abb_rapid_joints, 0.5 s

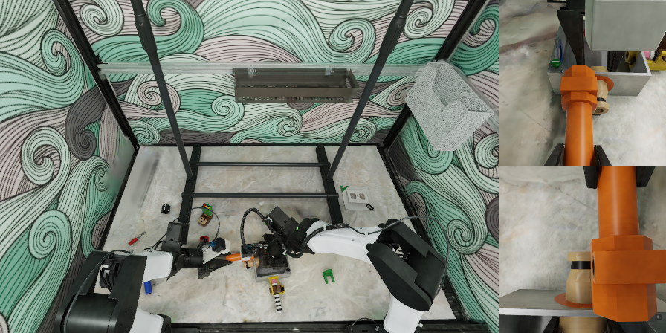R joints 48 109 60 -22 -23 -48, 216 29 28, -7 51 -86, 99 16 1, 29. L joints -6 88 20 3 56 59, 218 136 45, 14 -86 -50, -99 -17 1, 21. Camera -52 74 844, 63 -1 -78, -1 -100 1
T_ROB_R: MoveAbsJ [48.3,108.8,59.6,-21.8,-23.3,-48.3], vmax, fine, tool0;
T_ROB_R: g_MoveTo 29.3;
T_ROB_L: MoveAbsJ [-6.2,87.9,20.3,3.4,55.9,59.1], vmax, fine, tool0;
T_ROB_L: g_MoveTo 21.5;

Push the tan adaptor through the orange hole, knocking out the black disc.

T_ROB_R: MoveAbsJ [48.3,108.2,59.2,-23.0,-22.9,-48.0], vmax, fine, tool0;
T_ROB_R: g_MoveTo 0.0;
T_ROB_L: MoveAbsJ [-5.8,87.4,20.2,3.9,56.1,58.9], vmax, fine, tool0;
T_ROB_L: g_MoveTo 0.0;
